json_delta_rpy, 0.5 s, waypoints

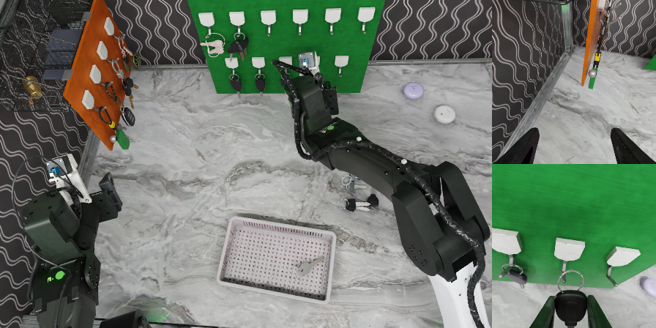R 563 -42 154, 92 -9 -37, -2 -98 18, 29. L 279 399 217, 85 28 -44, 31 -95 0, 67. Camera -3 -1 868, 44 13 -89, 7 -99 -11

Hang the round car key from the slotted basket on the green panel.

{"right": {"position": {"x": 2.7, "y": 0.7, "z": -1.3}, "rotation": {"roll": 0.3, "pitch": -0.5, "yaw": 0.0}, "grip": 0.28}, "left": {"position": {"x": -0.1, "y": 0.1, "z": -0.1}, "rotation": {"roll": 0.0, "pitch": 0.1, "yaw": 0.0}}}
